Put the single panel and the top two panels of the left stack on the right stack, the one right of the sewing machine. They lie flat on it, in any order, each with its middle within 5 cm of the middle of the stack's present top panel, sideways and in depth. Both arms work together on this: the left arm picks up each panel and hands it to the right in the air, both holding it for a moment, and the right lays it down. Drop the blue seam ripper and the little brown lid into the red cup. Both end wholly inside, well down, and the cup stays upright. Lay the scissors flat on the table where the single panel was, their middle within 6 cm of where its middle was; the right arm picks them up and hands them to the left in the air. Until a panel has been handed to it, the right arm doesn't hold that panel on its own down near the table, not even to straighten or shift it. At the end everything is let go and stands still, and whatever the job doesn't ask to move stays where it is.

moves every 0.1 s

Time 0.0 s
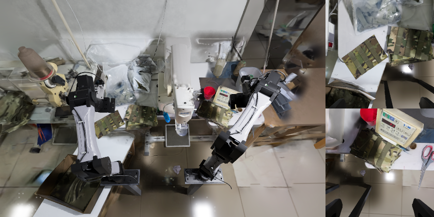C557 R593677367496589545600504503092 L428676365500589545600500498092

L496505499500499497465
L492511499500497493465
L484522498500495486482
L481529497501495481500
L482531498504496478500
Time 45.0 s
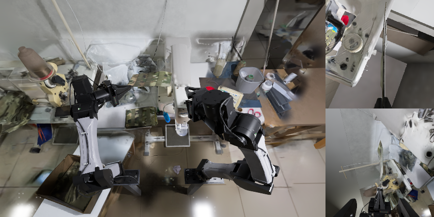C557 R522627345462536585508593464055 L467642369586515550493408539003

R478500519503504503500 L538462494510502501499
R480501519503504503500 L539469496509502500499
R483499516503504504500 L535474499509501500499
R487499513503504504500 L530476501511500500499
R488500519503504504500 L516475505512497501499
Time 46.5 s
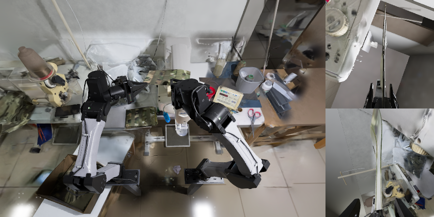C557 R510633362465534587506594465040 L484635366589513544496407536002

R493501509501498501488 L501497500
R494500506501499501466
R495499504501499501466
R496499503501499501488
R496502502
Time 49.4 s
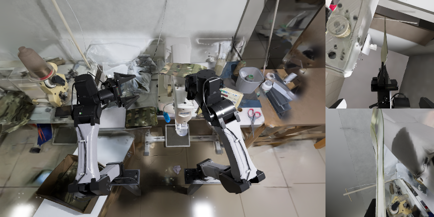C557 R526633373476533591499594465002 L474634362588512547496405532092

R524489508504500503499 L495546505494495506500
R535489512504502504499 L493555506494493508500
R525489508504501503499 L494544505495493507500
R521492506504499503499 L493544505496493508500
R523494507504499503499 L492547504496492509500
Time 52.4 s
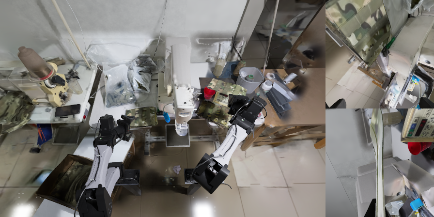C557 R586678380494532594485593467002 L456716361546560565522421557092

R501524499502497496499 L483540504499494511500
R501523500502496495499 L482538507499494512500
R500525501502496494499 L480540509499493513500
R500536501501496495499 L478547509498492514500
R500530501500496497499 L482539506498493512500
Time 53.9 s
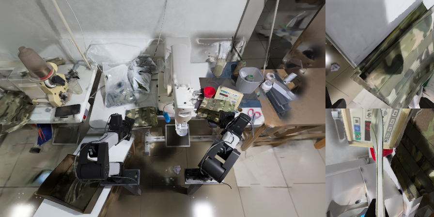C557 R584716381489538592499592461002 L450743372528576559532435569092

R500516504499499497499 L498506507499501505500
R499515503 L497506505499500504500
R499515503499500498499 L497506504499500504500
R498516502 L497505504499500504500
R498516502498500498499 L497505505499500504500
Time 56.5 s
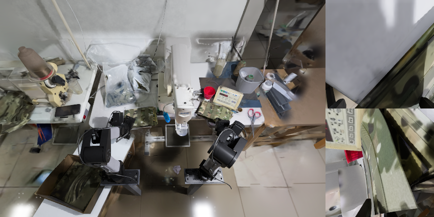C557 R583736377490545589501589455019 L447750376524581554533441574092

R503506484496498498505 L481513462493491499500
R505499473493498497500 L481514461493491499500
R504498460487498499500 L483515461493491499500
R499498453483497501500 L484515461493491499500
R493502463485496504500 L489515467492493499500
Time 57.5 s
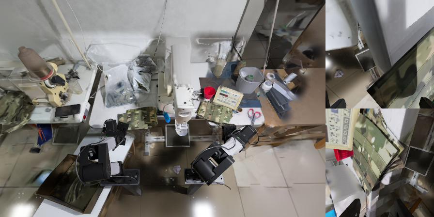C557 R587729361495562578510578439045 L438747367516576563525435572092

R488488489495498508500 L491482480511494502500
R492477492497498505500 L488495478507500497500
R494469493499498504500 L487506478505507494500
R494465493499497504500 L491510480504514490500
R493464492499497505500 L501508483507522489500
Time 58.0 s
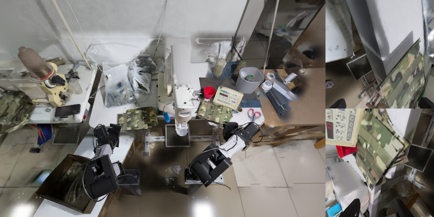C557 R588722360493564576511577437046 L428743363514568572521427565092

R490467491499497506500 L508501488510526488500
R488470491499497507500 L510494493514525489500
R487475491500497507500 L510486499515523491500
R487477492500497507500 L509485499515521492465
R487479492501497507500 L509487496513519491465
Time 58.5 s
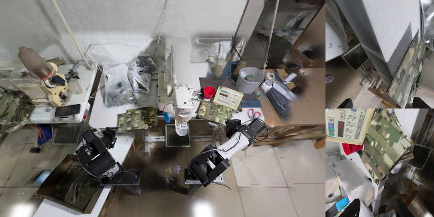C557 R588714360491565575513576436046 L425744362534558574528419551067

R488478493501498507500 L509490492510517489482
R489481494501498506500 L513492491508514489500
R489483495501498506500 L513491490507513489500
R489485495501499506500 L513491490507513488500
R489485495502499506500 L509491490507513486500
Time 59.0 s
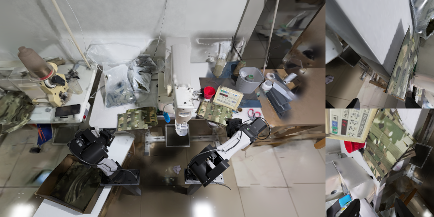C557 R588712359489566575513575435046 L422743362546552572534415540058

R490486495502499506500 L510491490507512486500
R490486496502499506500 L515490489505508487500
R491486496502499505500 L519489489504505487500
R491486496502499505500 L519488490502502488500
R491487496502499505500 L515489492501501488500
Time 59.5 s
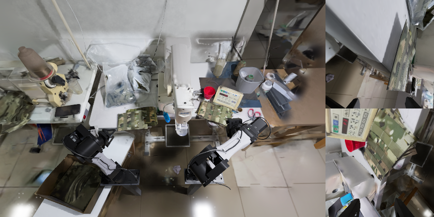C557 R587710359488565575512576436046 L422743361554548569535412532058

R492489496502499505500 L514490493500500488500
R492494496501499504500 L512491494500499489500
R494498497500500503500 L509493495500499491500
R496500499 L507495496499499493500
L505498497499500496500
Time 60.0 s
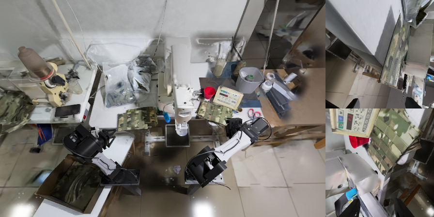C557 R585708358486563576510577437046 L424741360558542570527409532058

L504500498
L502501499
hold
hold
hold
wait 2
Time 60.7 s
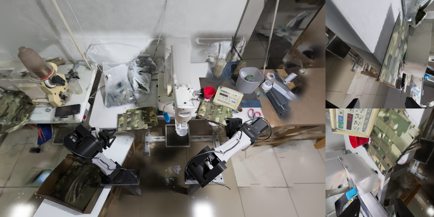C557 R585708358486563576510577437046 L425740359559541570526409532058

hold
hold
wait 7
R498497499 L495505504
R494492498 L492509509
R485481497500502498500 L499512518
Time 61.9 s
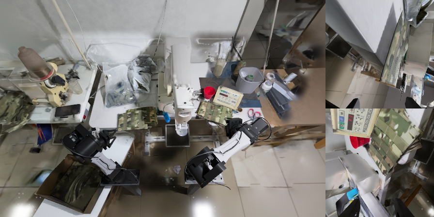C557 R585707358487563577510578438046 L425742360559541569525409533058

R477472495500503497500 L506514527
R471465493500504498500 L512509531
R473463490499505500500 L511506531500497500500
R481475491497505502500 L501502526500495501500
R482478490496505503500 L494500520501494501463
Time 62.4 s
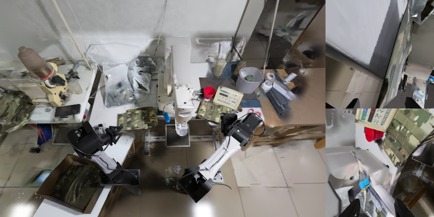C557 R575693357491560580514580442046 L432745367561541568526409532049

R479477488496505503500 L490500514501495501463
R482479489497504502500 L492501509500496501482
R481472488498503501500 L495487507
R480471487498503502500 L497473507
R476465486498502502500 L499460509500498501489
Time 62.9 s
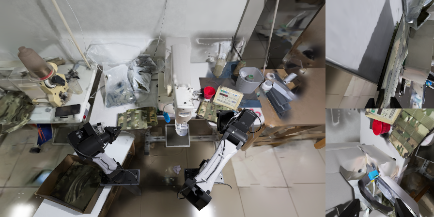C557 R567681355491558581513581443046 L431741369559541570525409532019

R475462484499501502500 L501453512500499501489
R476462483499501503500 L502453515498499500491
R477464483498501504500 L504455515497498498500
R477466482498500504509 L505459511496498497493
R478466482498499504510 L504462508496497496500
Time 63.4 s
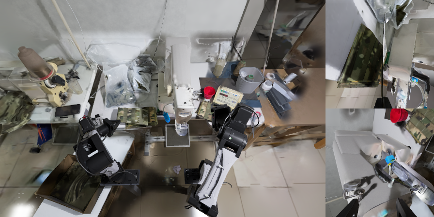C557 R555662350486552584516585450052 L434724373559540570527408529003

R479467483498499505505 L508452507496497494500
R480468485498498505500 L513440508498498491500
R480470487497498506500 L516426508500499489500
R481470488497498505500 L516420507501499488499
R481469490498498505500 L516419504501500485499
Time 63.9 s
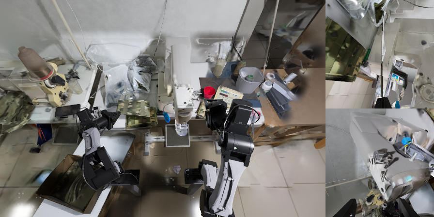C557 R543644344474546585517589457055 L439702375561535571519406530003

R482469492498499505500 L517418501501501484499
R482471495499500505500 L517417499501501483499
R483472498499502504500 L518415497501502484499
R488479504500506503500 L518422495501502486499
R494483510500511502500 L518430494501503487499
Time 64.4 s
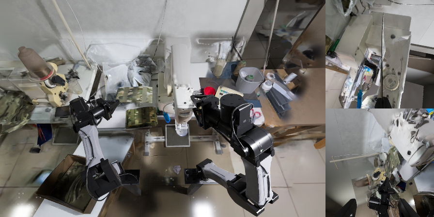C557 R528630338453541578518591463055 L444675375566524571505404528003

R497488514501514501500 L517438493501503488499
R504491515501515500500 L513453494501502491499
R499493515502513499500 L514452493502502492499
R495494516503512499500 L517448493503503492499
R484493513503507499500 L520440492504503493499
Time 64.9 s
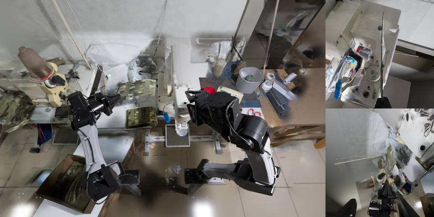C557 R522627340455539581514592463055 L449662374570518569494405531003

R489494514503508499500 L516447493505503495499
R487494516504508499500 L519448491505503495499
R484494517505508500500 L523450490504503495499
R478494518506507501500 L528445489505504495499
R482495517505507501500 L520452491506502497499
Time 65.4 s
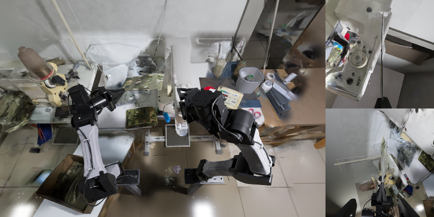C557 R515627344458538582515592465055 L458649370577513563489406533003

R479500518504507499500 L523459491505501497499
R478502519504508499500 L528466492503501497499
R475505520504508499500 L536465491503502497499
R477505519504508499500 L534466491505501498499
R480504518504507499500 L530470493505499499499
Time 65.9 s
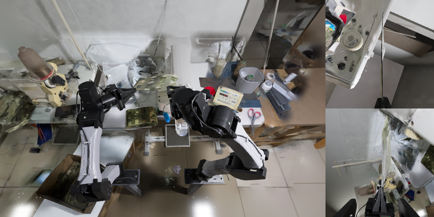C557 R506630349462538584515592465055 L472644366584513553489409539003

R484504523503506500500 L516475497506497499499
R488504526503505500500 L504475501507494499499
R490504527503504500500 L496475503507493499499
R487506524 L495475502508494499499
R485506520 L496475501508495499499
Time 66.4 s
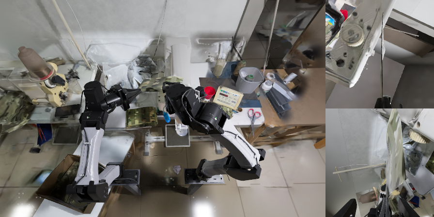C557 R503632356466537587512593465055 L476644365584514553489409541003

R486505518502499498500 L496474500509496499499
R487504516502499498500 L497477499509497500499
R488505515502499498500 L498482499507498500499
R489505514502499497500 L499490500505499500499
R490505514501499497478 L500496501
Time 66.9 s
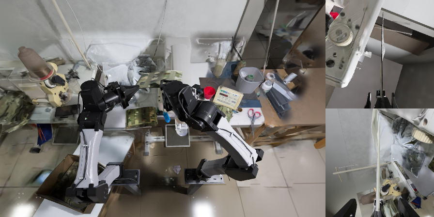C557 R501633360466536587511593466050 L476637365582509556488407534003

R490505514501499497478
R491505513501499497489 L500502501
R493504510502499497466 L500503501
R494504508502499497467 L500503501
R494504507502499497487 L500503501
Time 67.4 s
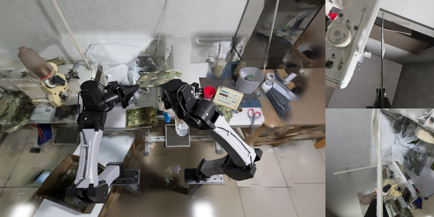C557 R500633362465535587511594466002 L475637365582509557488406533003

R495505506501499496500 L500503501
R495505506501500496500 L501503500
R496505505500500496500 L501503500
R496505504500500496499 L501503500
R496505504500500497499 L500503501
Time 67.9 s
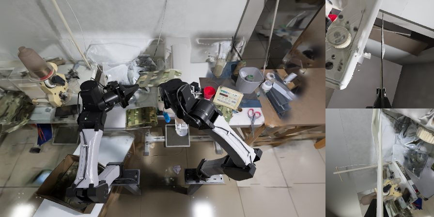C557 R500633363465535587511594467002 L475637366581509558487406532003

R497505503 L500503501
R498505502 L501503500
R499504501 L501503500
R499503501 L501502499
R500502500 L502501499
L502501499
L502501499
L502501499499501500540
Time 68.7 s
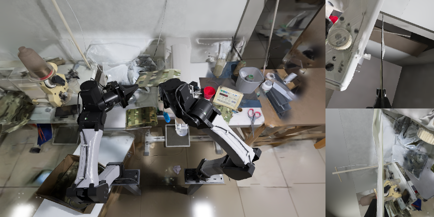C557 R499634364466535587513594468002 L474638366581509558487406533009

L502500499499501500540
L501500499499500500525
R506494496
R507491495501501504499
R507491495501501503499
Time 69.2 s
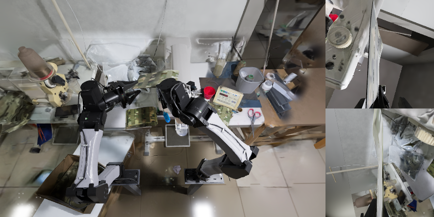C557 R497637365467538586517593466002 L475638366582509557487406533041

R516488496501502504499 L487499492
R524484497501504505499 L475498483
R525483497501504506499 L470497477
R531480498501505507499 L483496477
R536479499500506507499 L499495481502504501500
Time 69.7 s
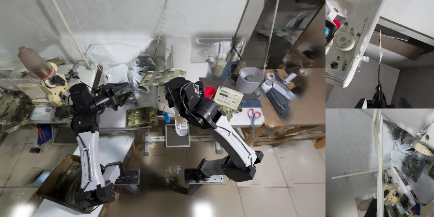C557 R506633365471536589512593467002 L466637363579509561485407534041

R541478499500507508499 L506496487502503501500
R531482497500504507499 L505497491
R530486495499503507499 L505498493501499502500
R531488496499503507499 L505499495501496501500
R537487498499504507499 L505499497500494501500
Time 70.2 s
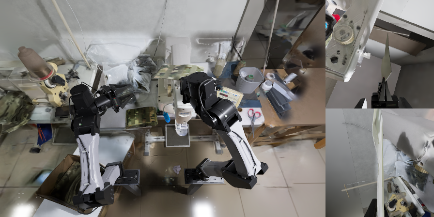C557 R523627365480534592503594466002 L469636360581508558486407533041

R527488496499502506499 L502499499500493501500
R526489495500501506499 L501501503499490501500
R527491495500500505499 L501503505499488501500
R535493497499502505499 L502502505499487500500
R523492496500499504499 L498503505499488500500
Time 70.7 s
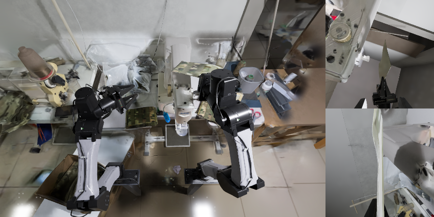C557 R541625365491535593492593465002 L473635358578508562485406530041

R519493495501496503499 L496504508498487500500
R521497496501496503499 L496505510498486500500
R531498497501498503499 L499505509499486500500
R518498497501495503499 L496505507499487500500
R513503499501493502499 L495504508500486500500
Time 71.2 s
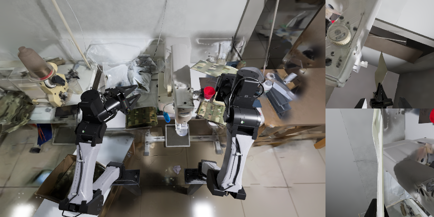C557 R557625364498535594485593465002 L476635358572509568483406530041

R514507502501492502499 L495503509500485500500
R525510503500495502499 L497504508500485500500
R516505504501494502499 L494503508500486500500
R513508505502492501499 L492502509501485500500
R517516508500492501499 L492501508501484500500
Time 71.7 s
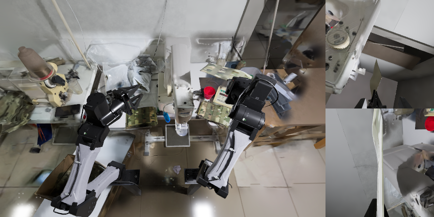C557 R569630362501537593481591464002 L478635359566509575481406528041

R528521508500495501499 L495502507501485499500
R519510507502495500499 L493501507501486499500
R517512509503493499499 L491501508502485499500
R520515511504494498499 L492499508502484499500
R529521511503496497499 L494498506503484499500
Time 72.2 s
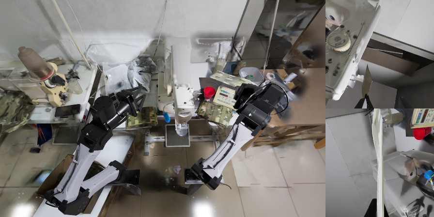C557 R580641362502542591476588460002 L481637358559510580479406527041

R522512510505496496499 L491496507503486498500
R519510509506495494499 L489496508503485498500
R520515510506494494499 L490496507503484498500
R524522509505495494499 L494497505503485498500
R517513508506495494499 L493497506503486498500
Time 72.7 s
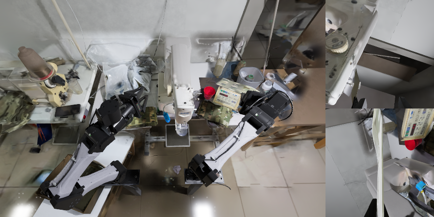C557 R590653363503545589475587458002 L483636357552508585476406523041

R515513509506495493499 L491498508503485498500
R515516510506495493499 L492498508503484498500
R518525510506495493499 L495499506503485498500
R514516508506495493499 L493499506502486498500
R512515509507495492499 L492500506502485498500
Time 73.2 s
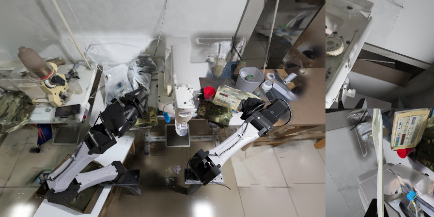C557 R596666364503546589476586456002 L483634356544504590472406518041

R510517510507494491499 L494501506501485498500
R511527510506494492499 L498503505501485499500
R509518509506495493499 L497504507501486499500
R508516510507495492499 L496504506501486499500
R506519512507494491499 L495504505501485499500
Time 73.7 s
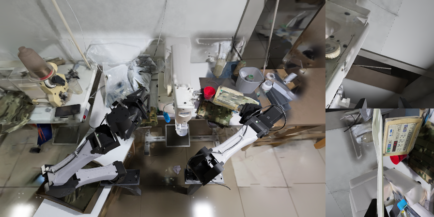C557 R599680366503547588480587454002 L484634355535502594469406514041

R505528512506493492499 L497503502501485499500
R503519511506494492499 L497505503500487500500
R501518513507493492499 L497505503500486500500
R500522515507493492499 L496505502500486500500
R496531516506492492499 L498504500501485499500
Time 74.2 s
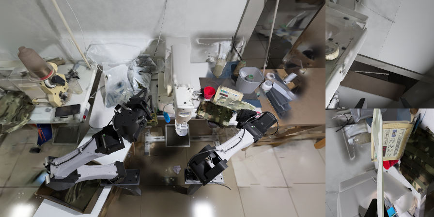C557 R599694367502547588485587454002 L486634354526502597467406510041

R496522515506493493499 L497504501500487499500
R495521517506493493499 L496503500500486499500
R493523518506493492499 L496504499500486500500
R489532519506492493499 L497502497501486499500
R493525516505494494499 L496501498501487499500
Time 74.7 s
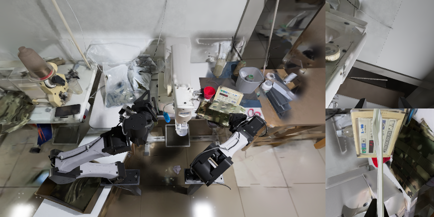C557 R593708371496546589490588454002 L489636353517501599466406507041

R492521517506495493499 L494500498501488499500
R491515518507495492499 L495500499500488500500
R487518518506494493499 L494499498500489499500
R490516516505496495499 L495499498500490500500
R493511514505497496499 L494499498500491500500
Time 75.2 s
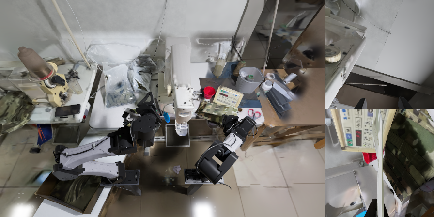C557 R588718375492545589498589455002 L490637352509501600465406504041

R495507512505498497499 L493498499501492500500
R495505511505499498499 L493498500500493500500
R495504510505499498499 L495498500500494501500
R495504509504499499499 L496499500500494502500
R496503509504499499499 L496500499500495503500
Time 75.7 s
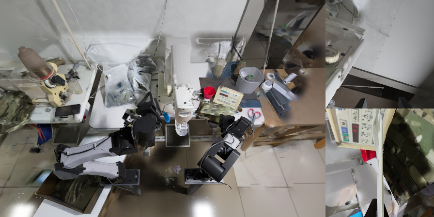C557 R585721377491543590502590457002 L490636351506501600463407503041

R496504509503499500499 L496500499500495502500
R495505508503499500499 L496500499500495502500
R496503507 L496500500500495502500
R498501505 L496500500500495502500
R499499505 L496500500500495502500
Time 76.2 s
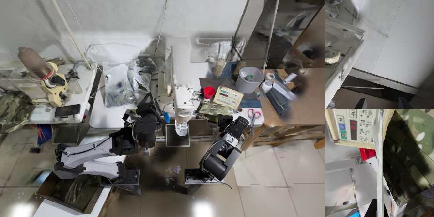C557 R584722378491542590503591458002 L489636351505500600463407502041

R500500504 L496499500500496502500
R499500504 L497499501500497502500
R499501504 L497500500
R499500503
R499499502
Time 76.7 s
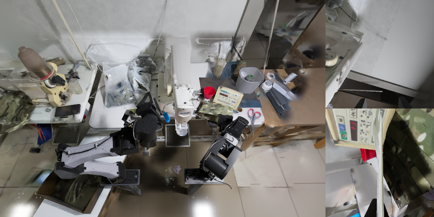C557 R584722379491541591503591459002 L489636351501500600463407501041

R499498501
R499499501
hold
hold
hold
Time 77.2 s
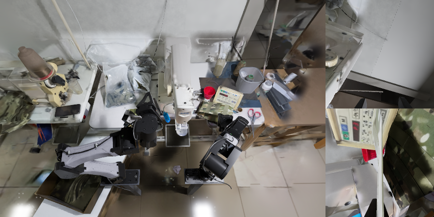C557 R584722379491540591503591460002 L488636351501500600464407501041

hold
R501509509
R503517518
R504526514500500500514
R507526505501501498512
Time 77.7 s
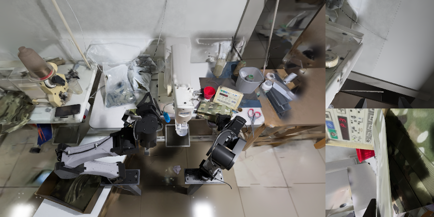C557 R583729383487541590501591458009 L488636351501500600464407501041

R508525496499502498517
R508520494498502496509
R510509484495501494505
R512503473490501493500
R512502459485501494500
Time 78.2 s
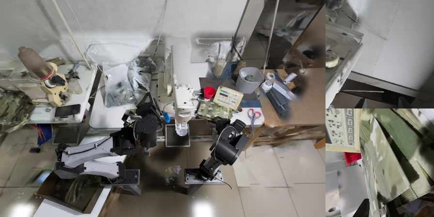C557 R585735378489546588502589454022 L488636351501500600464407501041

R507502451481500495500
R503506460483499498500
R499497467483498500500
R498485472484498500500
R500460476488498499500
